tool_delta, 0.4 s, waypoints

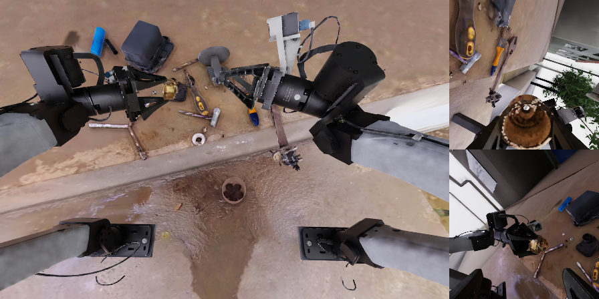R 11 281 264, -94 -2 34, 25 64 72, 86. L -149 360 295, 85 30 44, 14 -92 36, 52. Camera 786, 0 93 37, 100 1 0

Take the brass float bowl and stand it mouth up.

R534522378430504491501 L546482507549519556490
